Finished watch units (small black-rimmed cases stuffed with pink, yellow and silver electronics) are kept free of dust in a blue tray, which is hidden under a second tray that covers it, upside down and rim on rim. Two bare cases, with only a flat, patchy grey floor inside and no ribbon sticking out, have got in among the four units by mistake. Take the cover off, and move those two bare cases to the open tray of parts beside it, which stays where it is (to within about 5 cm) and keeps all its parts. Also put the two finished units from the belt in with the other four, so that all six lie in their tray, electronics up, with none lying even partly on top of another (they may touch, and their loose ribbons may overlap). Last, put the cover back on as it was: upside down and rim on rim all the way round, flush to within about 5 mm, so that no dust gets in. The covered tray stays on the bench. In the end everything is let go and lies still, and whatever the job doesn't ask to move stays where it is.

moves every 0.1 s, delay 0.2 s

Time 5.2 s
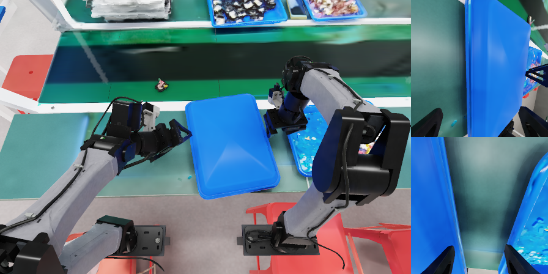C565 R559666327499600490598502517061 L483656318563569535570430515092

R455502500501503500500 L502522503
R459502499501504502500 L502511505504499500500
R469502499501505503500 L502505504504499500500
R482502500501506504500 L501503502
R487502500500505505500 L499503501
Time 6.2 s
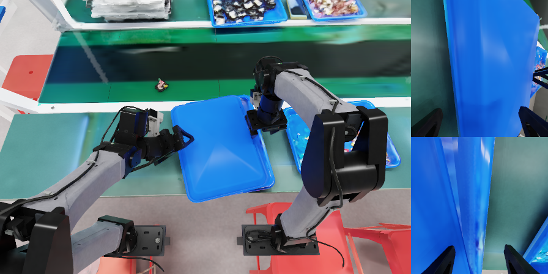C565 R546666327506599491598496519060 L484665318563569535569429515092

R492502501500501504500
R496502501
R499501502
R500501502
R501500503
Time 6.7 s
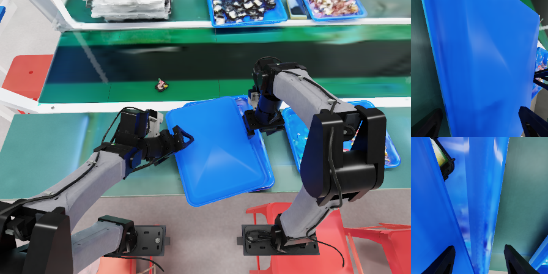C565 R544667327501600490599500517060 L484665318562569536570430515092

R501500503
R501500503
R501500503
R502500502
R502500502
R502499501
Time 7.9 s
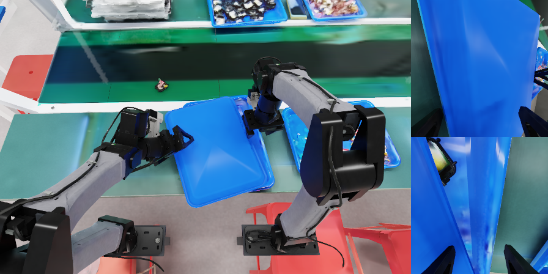C565 R543667327501600491599501517051 L484665318562569536570430515092

R501499500501500500478
R501499500501500500491
hold
hold
R501498501
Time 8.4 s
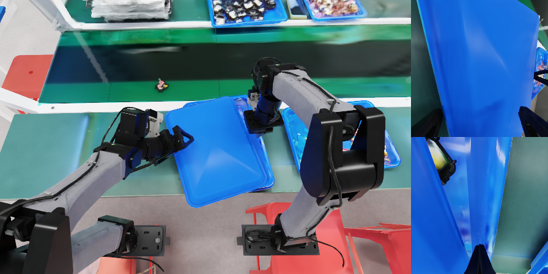C565 R543667327501600491599501517000 L484665318562569536570430515092

R498501503 L501501497500498500500
R495504505502501500500 L503501494500496500500
R493511506 L506501489500492500500
R492519506502501500500 L508500489501488500500
R493519504 L505499494501488500500
R495516503 L500498502501490500500
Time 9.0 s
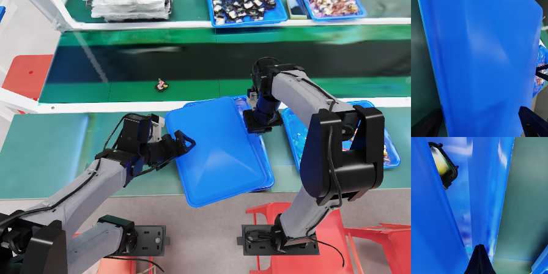C565 R542668328500600493599501517000 L486666314562570537569430517092

R489510502 L496498509501491501500
R483507500 L496499508501494501500
R477506497 L498499506501497501500
R475506496500502499500 L498499506
R481506496 L498499506
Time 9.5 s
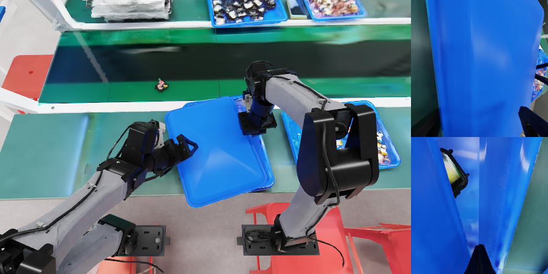C565 R539671329501600495598500518000 L487666312559570541568430523092

R485506497 L499498505
R482506495498502502500 L497497504
R477506494498501503500 L494497504
R463506492499501504500 L482495505501503499500
R452506490500500505500 L471494505501506499500
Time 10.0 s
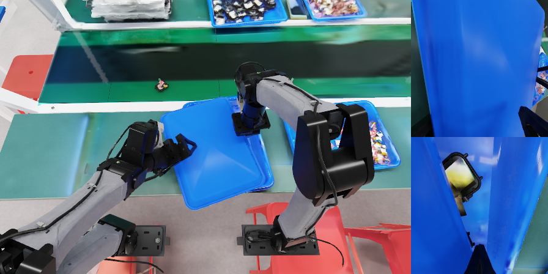C565 R536671329505600497599496516000 L486666312556571543569431524092

R443506489501501506500 L464493503501510498500
R441506490503502507500 L464491502501514498500
R441506494505503509500 L466491500501518497500
R440506497506504511500 L467491498501519496500
R440506500508504512500 L468493495500520495500
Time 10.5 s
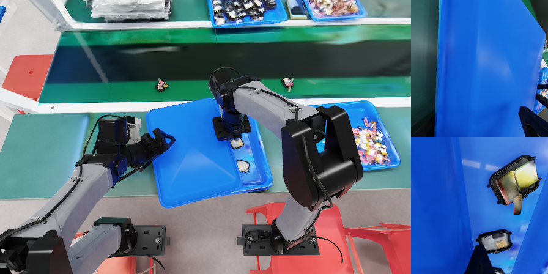C565 R520671326504600502598495519000 L467666318552572546569433528092

R439505502509504514500 L469494493500519494500
R445505503508503513500 L475496491500518493500
R450505504507503513500 L480497490500517493500
R464505505505503511500 L489498488499514492500
R475505505502502508500 L494498487499512491500
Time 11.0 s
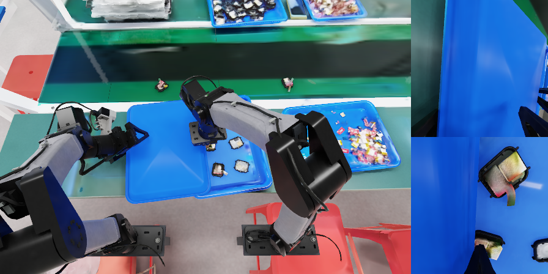C565 R501672324495599512598503518000 L447667322554573542573434519092

R485504504501502506500 L490496485499509491500
R491504503500501504500 L481494485499507491500
R500484504500501504500 L480489485498505491500
R509464504499500503500 L485487485498505491500
R516444500500502502500 L499464485497506490500
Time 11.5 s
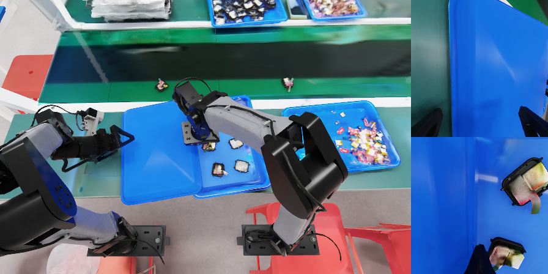C565 R496672325490598516598508517000 L435668321557573539575435513092

R521424497502503501500 L508443486496505489500
R534421486505506499540 L515442490496503490500
R549429474504509495540 L520448490495501491500
R560441468503512492540 L529467507495494496500
R565448468503514489530 L533482526494488500500
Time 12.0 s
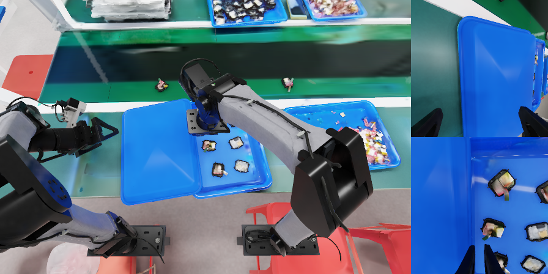C565 R501652324487597520598510514025 L429656321557573539576436510092

R552464475501511490522 L537493550495481508500
R539475482500509491509 L532503565495473514500
R524486490500506494500 L525508575495467518500
R515489496501504496500 L518509581497463521500
R511488500502503498500 L511509586498461523485
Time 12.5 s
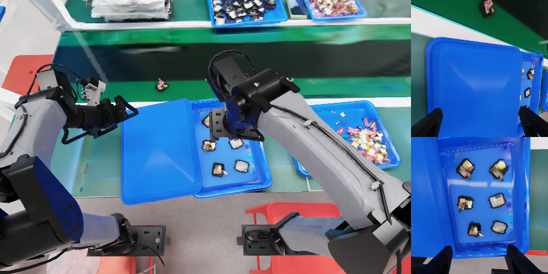C565 R517637315495597524600504504066 L442651333547578540581443516092

R509488501503503498500 L508508590500461525485
R508488501503503499500 L507507586501461526492
R507488502503503499500 L506507581501462526500
R506488502503503499500 L500519560496468524500
R504491502 L494533537489473521500
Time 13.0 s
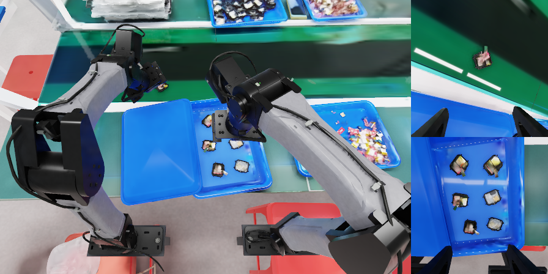C565 R519638314499597523600501503067 L457654366510587548584467544078

R502496501 L484555507478481518500
L482568490472488514500
L481558479474492511500
L484541476479495509500
L487521478485497507500
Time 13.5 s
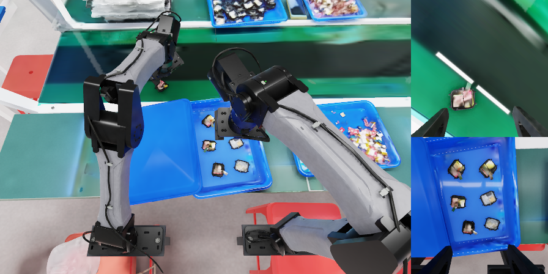C565 R521635314500597525600500500067 L463666389480589542574486565078

L489509484490497506500
L489509486492498505500
L489511486492498505500
L489511486491498505500
L490512486491498505500
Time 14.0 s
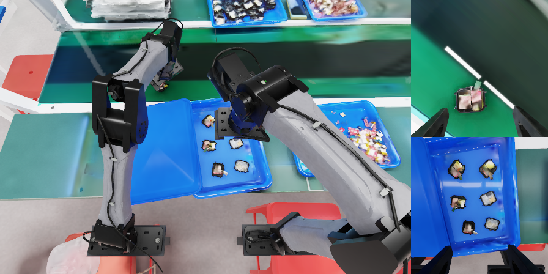C565 R521634314500597525600500500067 L462671387477591535573493567078

L491511487492498505500
L492510489493499504500
L494507492495499502500
L497502496
hold
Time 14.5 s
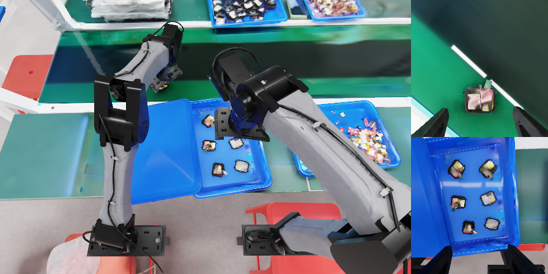C565 R521634314500597525600500500067 L460673384473592529573500569078

L499498501
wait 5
R501505499498501501500
R503510497497502501500
R510531489491509502500
R516552481486515503500
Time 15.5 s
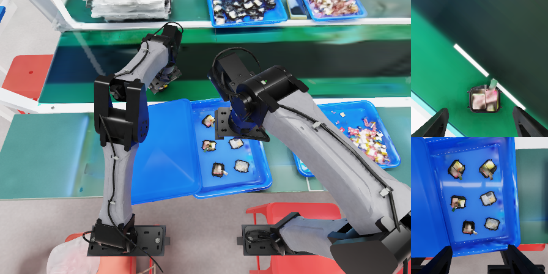C565 R521634315500597525600500500067 L459674383473592527572501569077

R520571473481521504500
R518573473481523506500
R510572481487519507500
R503573488491515507500
R496553494495509506500
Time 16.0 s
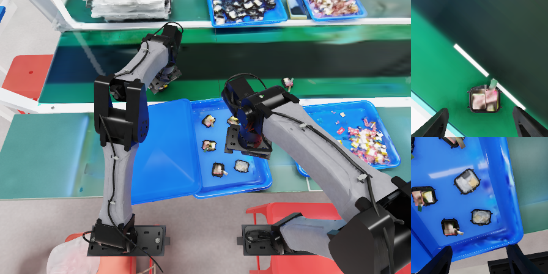C565 R530654307506600505598496479067 L459674383473592527572501569077

R493530500498505506500
R492512503501503506500
R495508499500502505500
R497508495498501503500
R498508493497501503500
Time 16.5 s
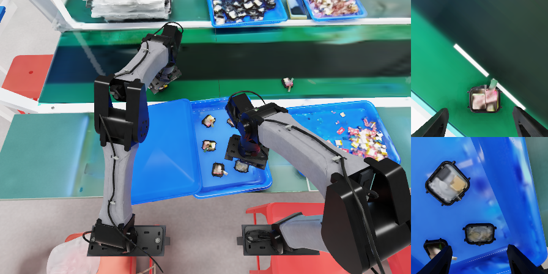C565 R531668306503600501595498470067 L459674383473592527572501569077

R499507492497501502500
R500505494
R500503497
hold
hold
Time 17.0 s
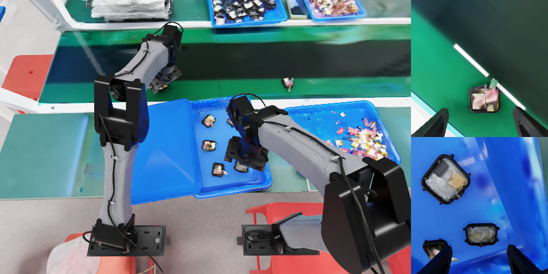C565 R530670305500600500595500469067 L459674383473592527572501569077

hold
hold
R501506499500498499500 L501500504
R500512499500497499500 L502500507
R500518499500495499500 L502501508
R500520501501494500500 L500506501
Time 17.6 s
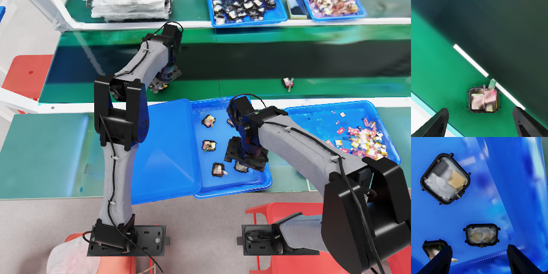C565 R530671305500600499595500469067 L459673385473592528572500569077

R499517503501494500500 L499510495496500501500
R498512504502495500500 L498511493496500501500
R498507506502496500500 L498521494496499501500
R498508504502497500500 L498531494496497501500
R498508504501497500500 L498534494496497501500
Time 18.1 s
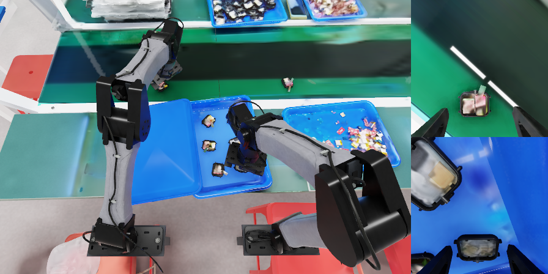C565 R531677303500600498596499471067 L460672387474591530572498569077

R498507504501497500500 L498534493496498501500
R499507503501497500500 L499530495
R499507503501497500500 L499525498
R499507503501497500500 L500522499
R498507503 L500521499
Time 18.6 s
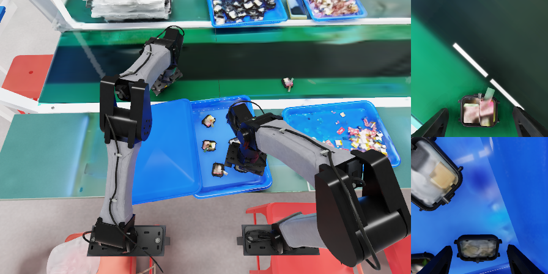C565 R531677303500600498596499472067 L460679386473592526571501570077

R498507503 L499520497
R499507503 L499520497
R499507503 L499519496
R498506503 L499519496
R498507503 L499514496
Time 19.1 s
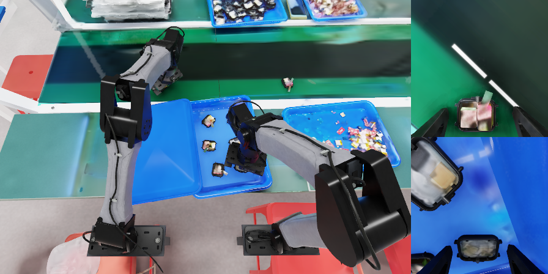C565 R531677303500600498596499472067 L460680387473592528571500571077

R499507503 L499510496
R498506503 L500510496
R498507503 L500510495
R498507503501498500460 L499510496498500501460
R499507503501498500460 L499510496498500501460
R499506503501497500467 L500510496498500501460
R498506502501497500475 L500510496498500501474
R498506502501498500475 L500510496498500500475
R499506502501498500475 L500510496498500500475
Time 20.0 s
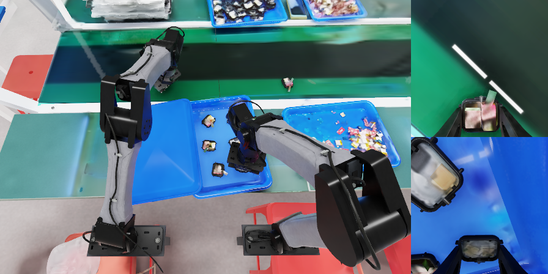C565 R531677303500600498596499472044 L459680387472592528571500571044

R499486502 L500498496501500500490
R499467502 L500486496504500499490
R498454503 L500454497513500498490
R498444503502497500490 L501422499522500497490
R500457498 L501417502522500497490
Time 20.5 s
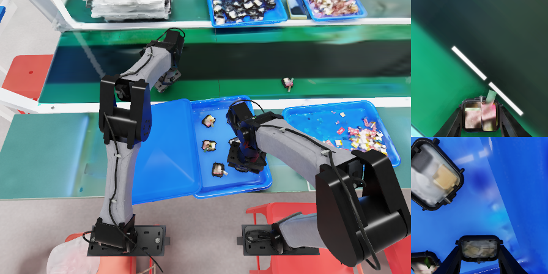C565 R531674304500600498596499472044 L459679386471591530571499571044

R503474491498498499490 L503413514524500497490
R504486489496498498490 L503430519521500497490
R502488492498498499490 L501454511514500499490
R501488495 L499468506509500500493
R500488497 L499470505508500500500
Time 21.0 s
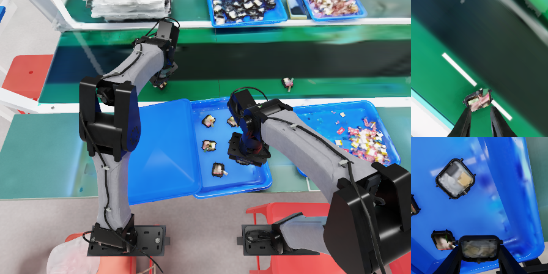C565 R530665305500600500596500472044 L459664385474587543570487570021

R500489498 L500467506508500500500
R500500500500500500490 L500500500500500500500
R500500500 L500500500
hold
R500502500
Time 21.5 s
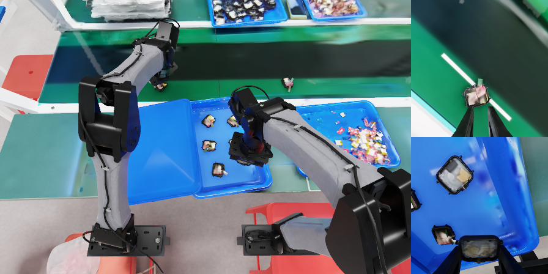C565 R531663305500600500596500472044 L459665385474586543570486570018

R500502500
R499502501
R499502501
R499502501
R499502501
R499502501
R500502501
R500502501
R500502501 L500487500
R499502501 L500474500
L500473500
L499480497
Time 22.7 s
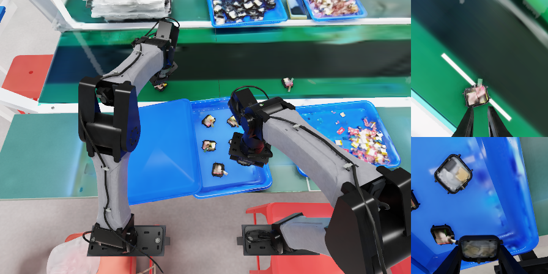C565 R531663304500600499596499472044 L459663385474586544570486570018

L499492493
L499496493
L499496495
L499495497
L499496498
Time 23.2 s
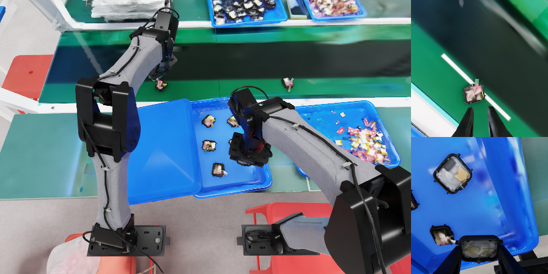C565 R531663304500600498596499472044 L459658386474586543570486570018

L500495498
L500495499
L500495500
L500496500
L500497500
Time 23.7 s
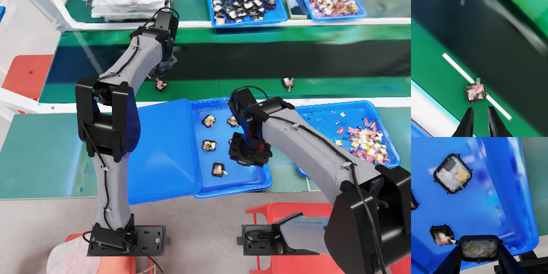C565 R531663304500600498596499472044 L459658385474587542570487570018

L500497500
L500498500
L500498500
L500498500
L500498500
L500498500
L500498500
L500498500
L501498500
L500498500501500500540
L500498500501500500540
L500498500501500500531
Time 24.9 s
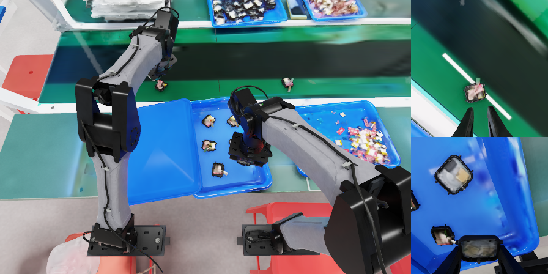C565 R531663305500600499596499472044 L459657385474587542570487570027

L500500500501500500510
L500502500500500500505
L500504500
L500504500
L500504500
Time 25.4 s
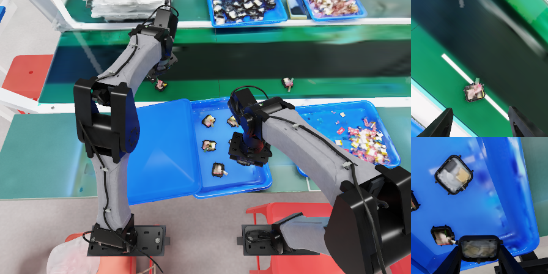C565 R531663305500600499596499472044 L459656385474586543570486570067

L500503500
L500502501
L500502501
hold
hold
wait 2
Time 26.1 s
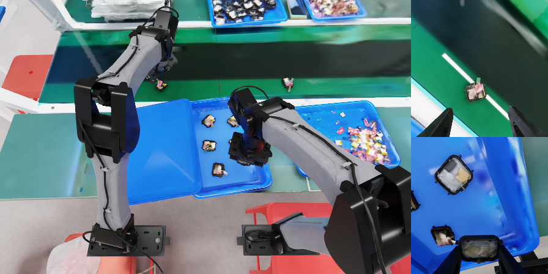C565 R531663305500600499596499472044 L459657385474587543570487570067

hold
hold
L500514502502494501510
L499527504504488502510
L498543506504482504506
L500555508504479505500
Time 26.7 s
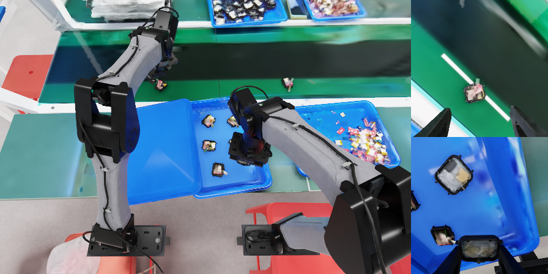C565 R531663305500600499596500472044 L459657385473586544569485571074

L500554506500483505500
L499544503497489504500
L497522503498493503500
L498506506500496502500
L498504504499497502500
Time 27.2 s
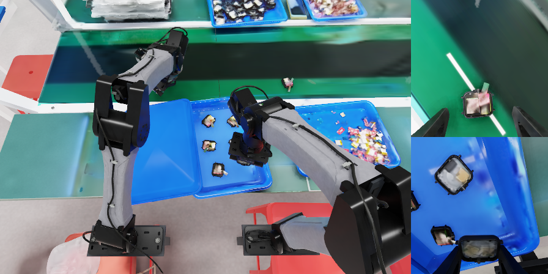C565 R531663305500600499596500472044 L459672386462584539556487582077

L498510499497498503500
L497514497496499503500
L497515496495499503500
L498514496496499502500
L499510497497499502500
